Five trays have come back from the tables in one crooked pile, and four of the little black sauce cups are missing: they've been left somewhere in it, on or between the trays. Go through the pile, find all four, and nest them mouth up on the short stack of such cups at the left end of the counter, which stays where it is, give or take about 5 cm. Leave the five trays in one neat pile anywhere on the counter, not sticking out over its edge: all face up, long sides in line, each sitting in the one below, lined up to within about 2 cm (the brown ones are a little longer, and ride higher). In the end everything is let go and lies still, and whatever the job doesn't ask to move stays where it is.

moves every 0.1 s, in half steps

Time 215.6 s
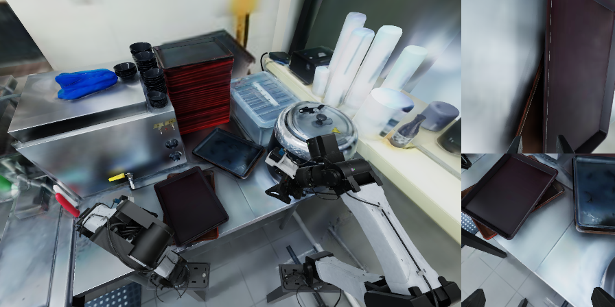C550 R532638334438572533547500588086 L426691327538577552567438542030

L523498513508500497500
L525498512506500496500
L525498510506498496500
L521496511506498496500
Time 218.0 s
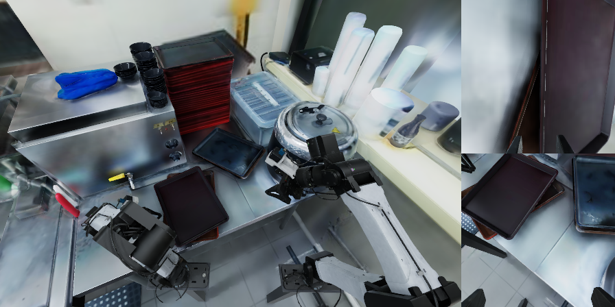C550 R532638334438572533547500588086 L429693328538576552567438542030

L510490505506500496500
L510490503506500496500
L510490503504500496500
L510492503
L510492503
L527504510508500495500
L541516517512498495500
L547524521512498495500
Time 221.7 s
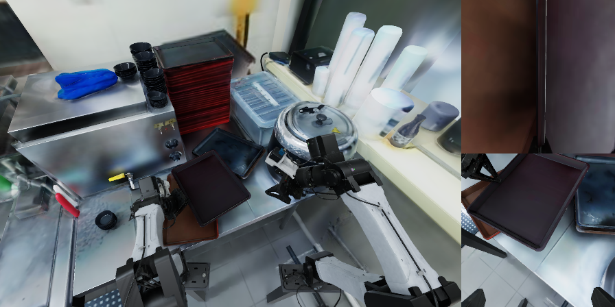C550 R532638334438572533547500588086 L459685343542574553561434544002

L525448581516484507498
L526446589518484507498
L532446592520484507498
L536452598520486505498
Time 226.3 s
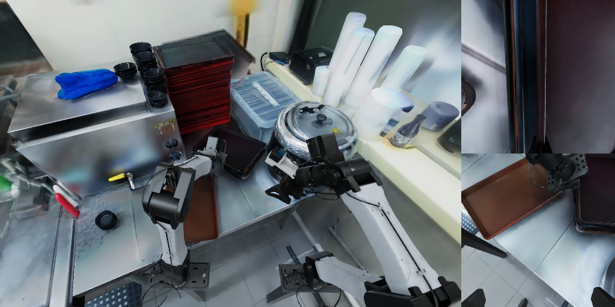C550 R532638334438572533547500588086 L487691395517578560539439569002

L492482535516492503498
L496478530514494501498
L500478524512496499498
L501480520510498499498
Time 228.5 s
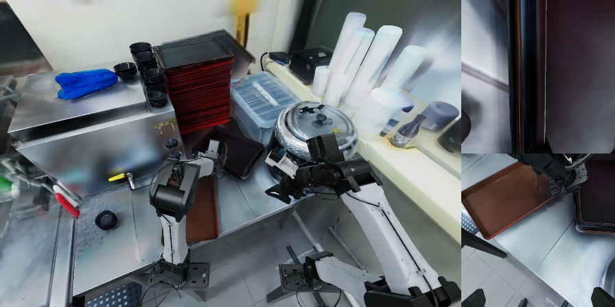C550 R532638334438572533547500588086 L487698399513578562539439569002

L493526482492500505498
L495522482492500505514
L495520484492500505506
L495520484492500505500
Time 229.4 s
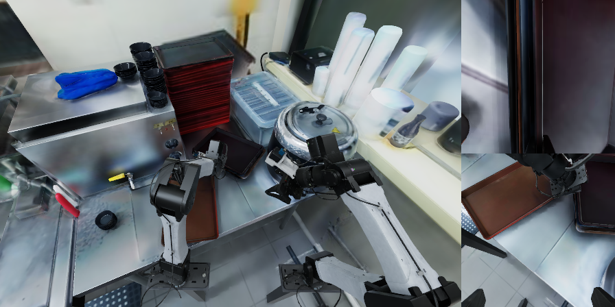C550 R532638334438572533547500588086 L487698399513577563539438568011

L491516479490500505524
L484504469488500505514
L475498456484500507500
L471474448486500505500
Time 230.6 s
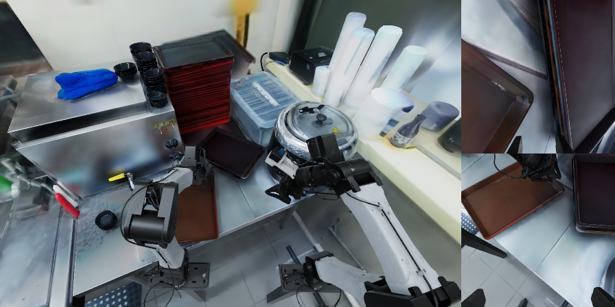C550 R532638334438572533547500588086 L472690382524576561554438557029

L459504426504540500500
L455504425504540500500
L459506420502542500500
L463508418500540500500
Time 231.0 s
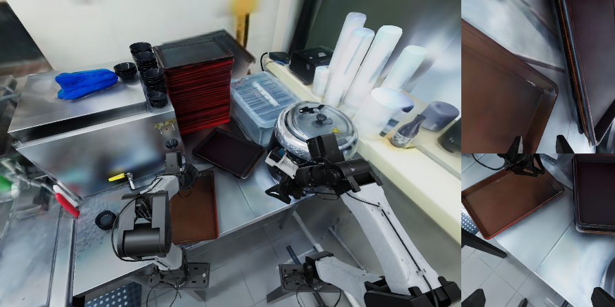C550 R532638334438572533547500588086 L461690374530574560562437547029

L464510414500540498500
L464510410500542498500
L468510412500540496500
L470510412502540496500
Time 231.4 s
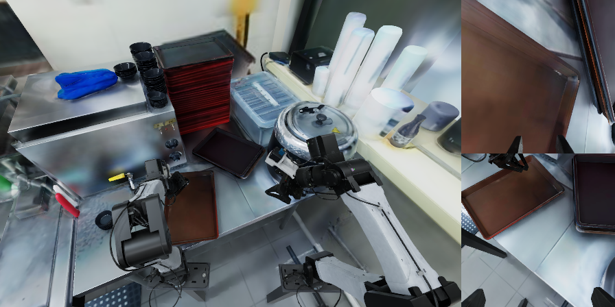C550 R532638334438572533547500588086 L450691365536574557569438538029

L474508409502542494500
L481508415502540494500
L479504417501540492500
L475502423501540490500
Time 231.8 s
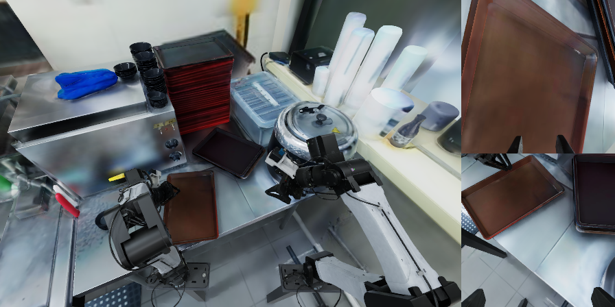C550 R532638334438572533547500588086 L441693355541575552574439528029

L478498433503534490500
L476494433503532490500
L476490431503534488500
L480486441503530486500
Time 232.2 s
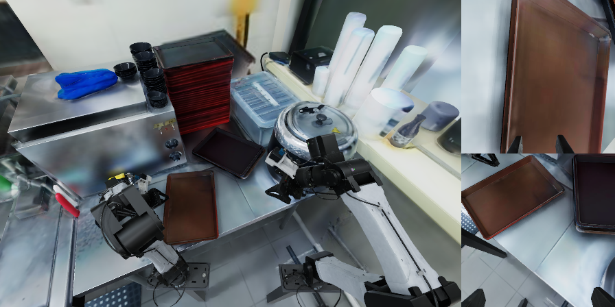C550 R532638334438572533547500588086 L430694348545575548579441519029

L481488449503524486500
L493490456503520486500
L496492462503516486500
L496492466501512486500
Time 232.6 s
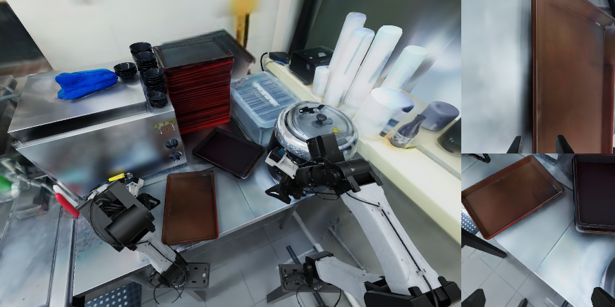C550 R532638334438572533547500588086 L423695343548574546580441511029

L502492472501508486500
L515496479499504484500
L527502482497502482500
L531506486495500482500
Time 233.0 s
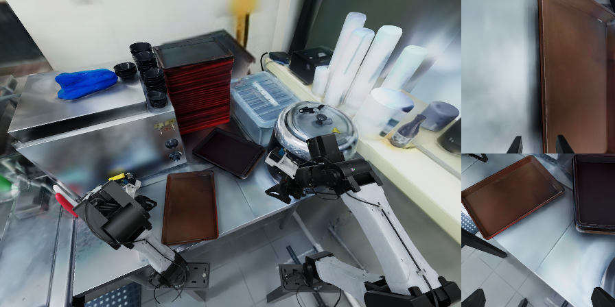C550 R532638334438572533547500588086 L421695342548574547581442508029

L533510486493498482500
L533514486493496482500
L533516486493494480500
L531512488493494480500
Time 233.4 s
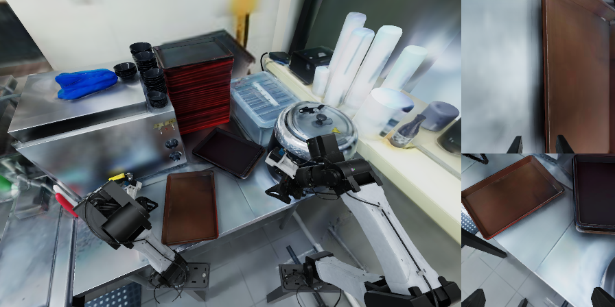C550 R532638334438572533547500588086 L421697342548574547581442510029

L531506488493496482500
L529502488495496482500
L531500488495498482500
L531498488495498482500
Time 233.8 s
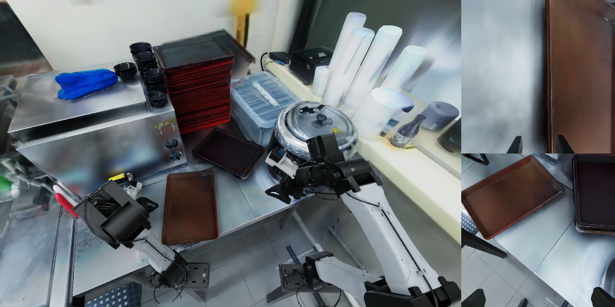C550 R532638334438572533547500588086 L421698342548574547581442510029

L531498488495498482500
L531498488495498482500
L531496488495498480500
L531496486495498480500
L531496486495498480500
L531496486495498480500
L533496486495498480500
L531496486495498480500
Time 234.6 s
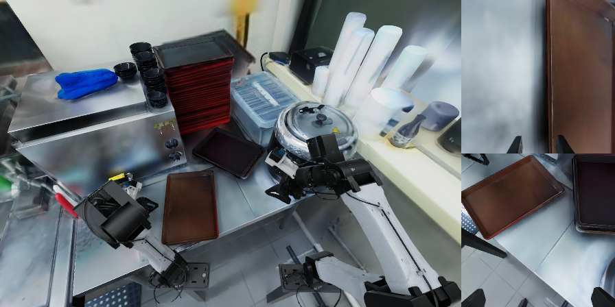C550 R532638334438572533547500588086 L421698342548574547581442510029

L531496488495498482500
L529496488495498482500
L529496488495498482500
L529494490495498482500
L529494488495498482500
L527494488495498482500
L529494490495498482500
L527494490495498482500
L527494490495498482500
L527494490495498482500
L527494490495498484500
L527494490495498484500
L525494490497498484500
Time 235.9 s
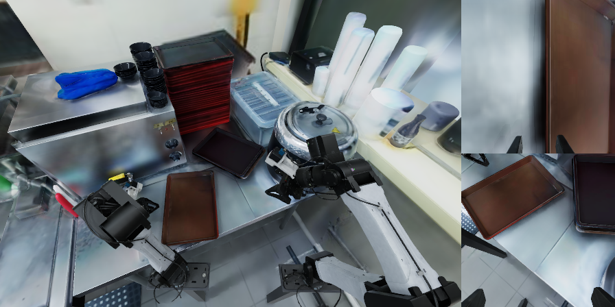C550 R532638334438572533547500588086 L422699341549574546579440511029

L524494492497498486500
L524494492497498486500
L522494493497498486500
L522494493497498486500
L540502493501498486500
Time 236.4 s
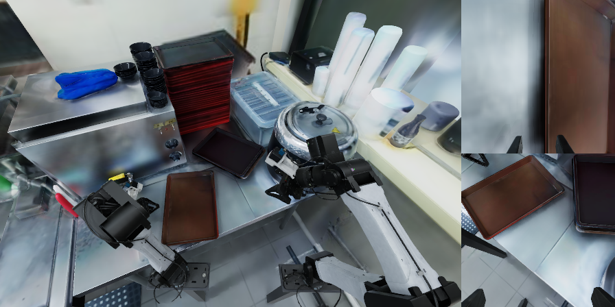C550 R532638334438572533547500588086 L423699341550574546579440512029

L558512494503498484500
L564520496503498486500
L552516503505496492500
L531508510510496497500
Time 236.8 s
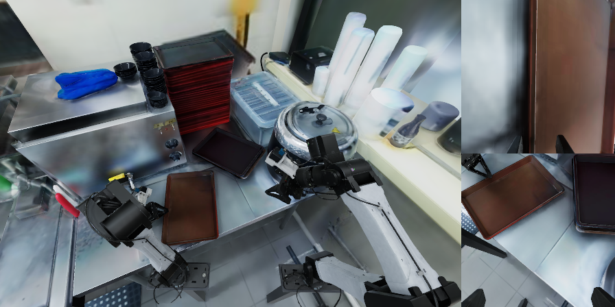C550 R532638334438572533547500588086 L432704339555571543574435513029

L521504513510496499500
L511498515510496499492
L509494511508496499492
L509490509508496497491
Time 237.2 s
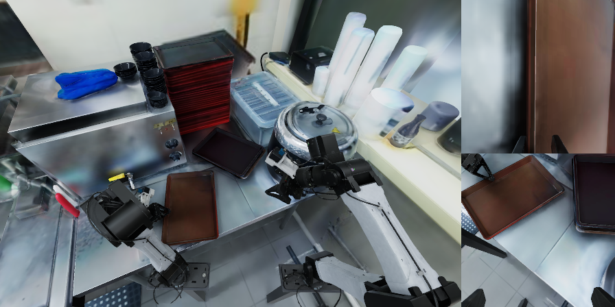C550 R532638334438572533547500588086 L433706340554571545575435512021

L508488505506498498500
L508486505506498498495
L508486503506498496500
L508486503504498496500
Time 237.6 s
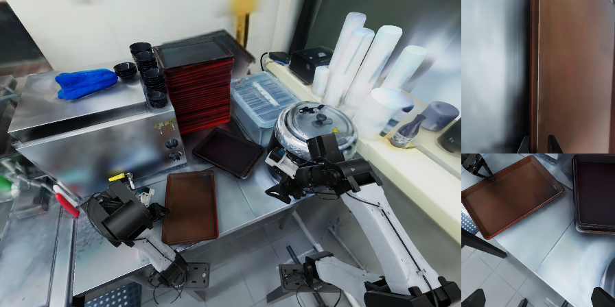C550 R532638334438572533547500588086 L433707340553571546575436512016

L510484501504500496500
L510484501504498496500
L510484501504500496500
L510484501504500496484
L510484501504500496484
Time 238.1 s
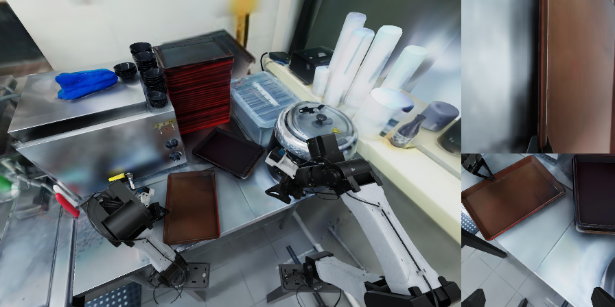C550 R532638334438572533547500588086 L433707340553571546576436512003

L510484501504500496500
L510484501504498496500
L510484501504498496500
L510486501504498494500
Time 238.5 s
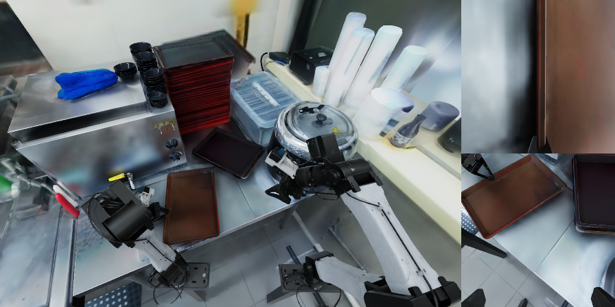C550 R532638334438572533547500588086 L433706340552571546576436512002

L526456494499496486498
L541424487495494478498
L549388489495488478498
L552368495495484480498
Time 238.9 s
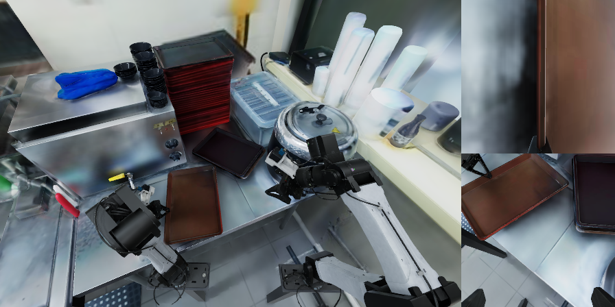C550 R532638334438572533547500588086 L436697339553572546575435514002

L565378518499478486498
L579398537501476488498
L587430549501476488498
L582456555501474488498
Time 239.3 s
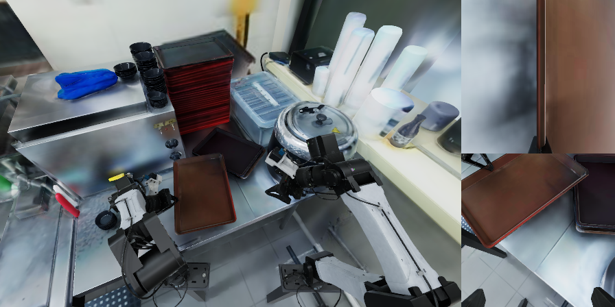C550 R532638334438572533547500588086 L449683343549571549575436517002

L551476551501474488498
L540480560504472494498
L537480570508472497498
L532480568510476501498
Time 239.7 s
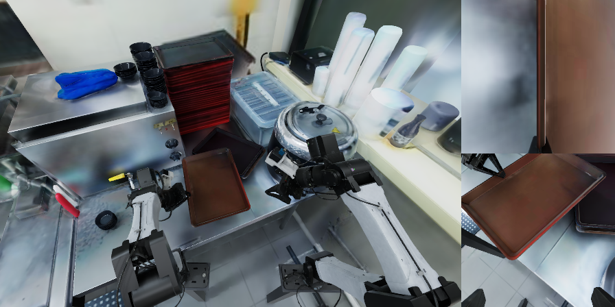C550 R532638334438572533547500588086 L460682348549571550571434524002

L535474576514474501498
L531472584516470501498
L532472588516470503498
L532470596518470501498
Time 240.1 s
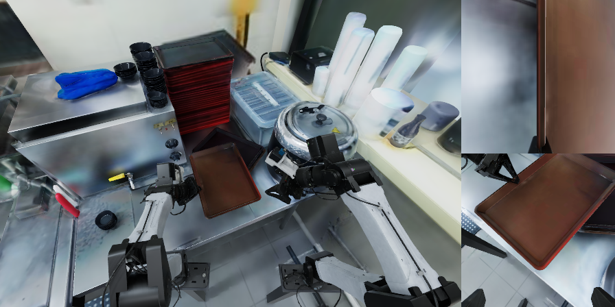C550 R532638334438572533547500588086 L470682354545572553570435529002

L527472608516468501498
L514470599518470501498
L507460612522468503498
L504448624526466502498
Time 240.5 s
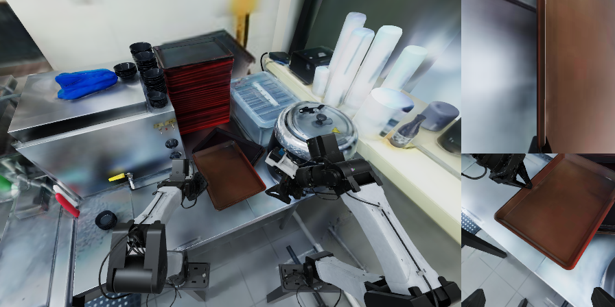C550 R532638334438572533547500588086 L475685362539575553567437539002

L503448638524464500498
L501450644524462500498
L495452641524458498498
L493454637524458500498
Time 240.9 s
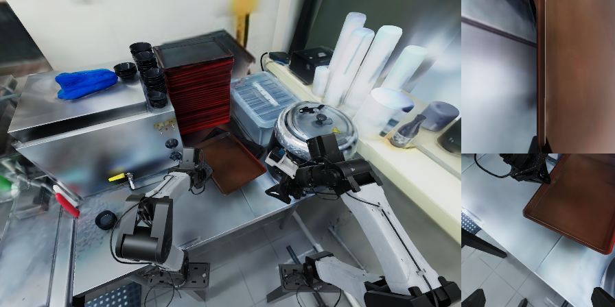C550 R532638334438572533547500588086 L477685375532576557563439548002

L494452629524456500498
L496452625524456500498
L501450612526454498498
L505450604526454498498
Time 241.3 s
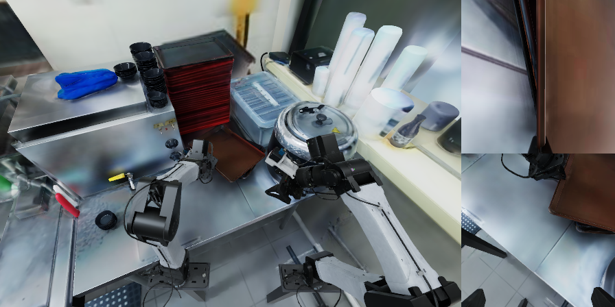C550 R532638334438572533547500588086 L479686387520577561554440559002

L512450591524454498498
L515448585524454498498
L521454577524458498498
L520464565522462499498
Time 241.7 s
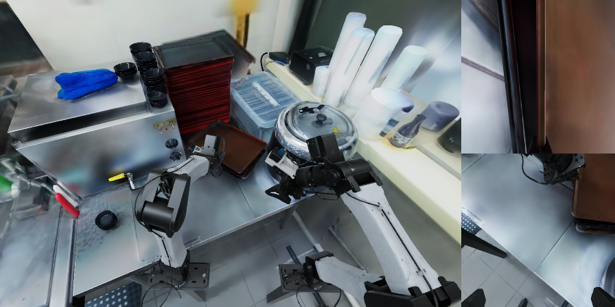C550 R532638334438572533547500588086 L485684394511576565545438565002

L509470554520468499498
L501478544518476501498
L493480541518482501498
L493482541518486501498
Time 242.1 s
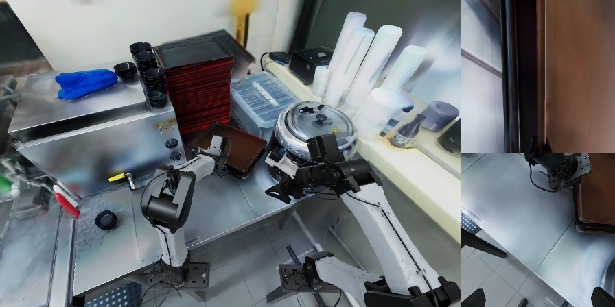C550 R532638334438572533547500588086 L487687395506577564540439569002

L497482540520488501498
L499484540520490503498
L501484540520490503498
L500486538520492503498
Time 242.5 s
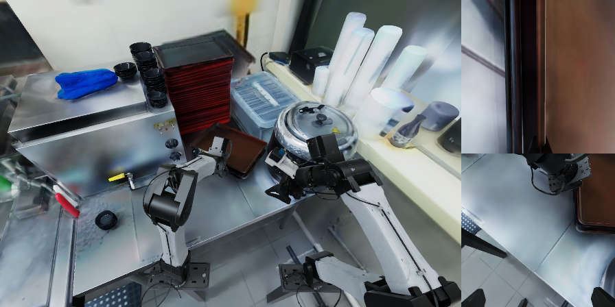C550 R532638334438572533547500588086 L488689395506577563540440569002

L498484538520490501498
L494478538520490501498
L494476538520490501498
L492476537520490503498
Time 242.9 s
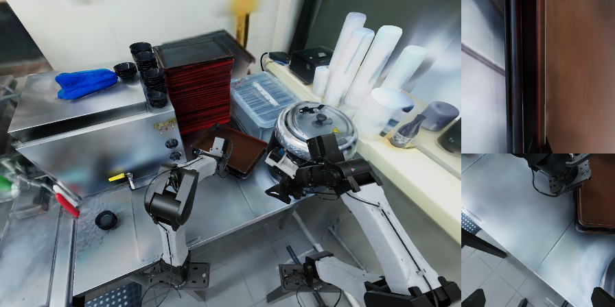C550 R532638334438572533547500588086 L488690395506578563540440570002

L492476537520490503498
L492474537520490503498
L492474537520492501498
L492474537520492501498
L492474537520492501498
L492474537520490501498
L492476537520490501498
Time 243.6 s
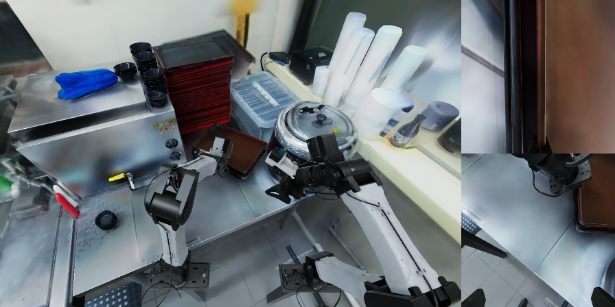C550 R532638334438572533547500588086 L488690395505577563540440569002

L494476534520492501498
L494478532518492501498
L494480530516494501498
L496480528516494501498
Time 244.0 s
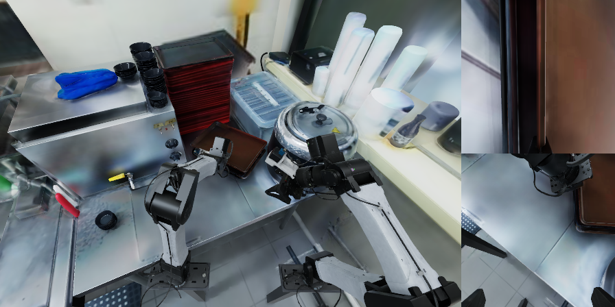C550 R532638334438572533547500588086 L488689396505576565540439569002

L496482528516494501498
L494480528516492501498
L494482526516494501498
L496482526514494501498
L496482526514494501498
L496480526514494501498
L496480526514494501498
L496480526514494501498
L496480526514494501498
L496480526514494501498
L496482526514494499498
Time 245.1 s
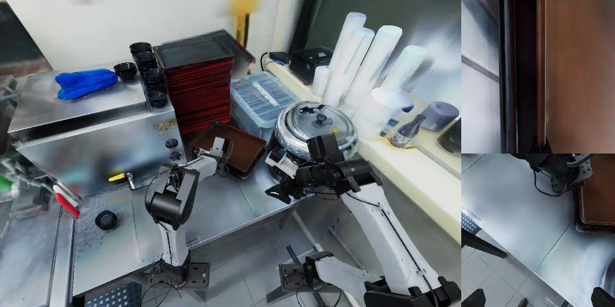C550 R532638334438572533547500588086 L487689397504575566539438568002

L497482522512496499498
L499484516510496499498
L499488512506498500498
L501490510
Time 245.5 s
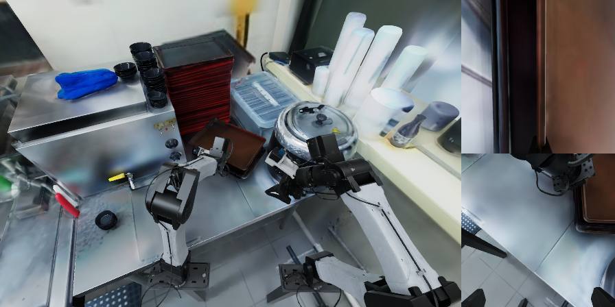C550 R532638334438572533547500588086 L487688399503573568539436566002

L501490508
L501490508
L504502506498502500498
L508514503490504501498
L508524503488506501498
L508528501488506501498
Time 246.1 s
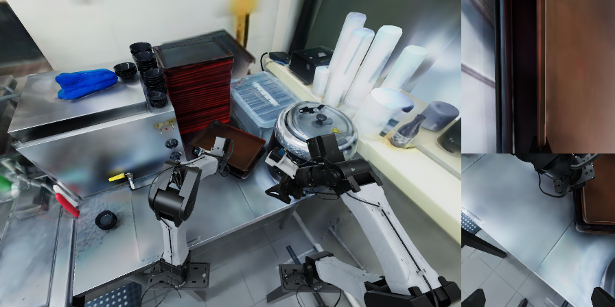C550 R532638334438572533547500588086 L487691399502575566540439569002

L506526498490506501498
L504522498492506501498
L502518494492504501498
L501516490492504501498
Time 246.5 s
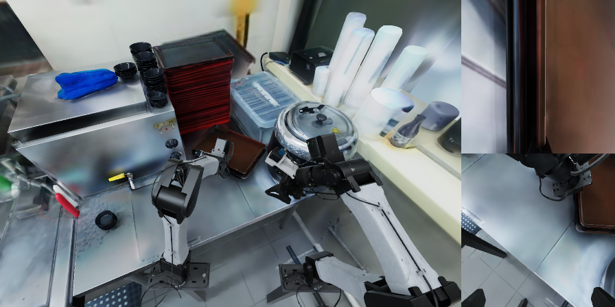C550 R532638334438572533547500588086 L488695398502578563540442571002

L499516488490504501498
L499518484490504501498
L499516486490504501514
L499514486492504501505
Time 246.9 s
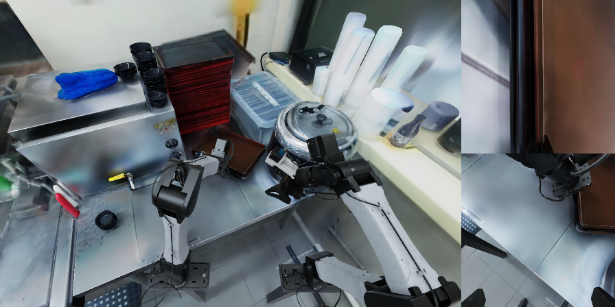C550 R532638334438572533547500588086 L487696398502578562541443571007

L499514488492504501500
L499514486490504501500
L499516486490504503500
L499516486490504503500
L499516486490504501500
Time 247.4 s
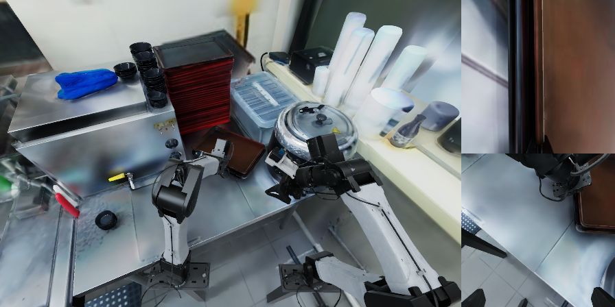C550 R532638334438572533547500588086 L488696398502578562540443571004

L497512484490504501526
L495508482490504503526
L492494476490504501514
L486486463486504503500
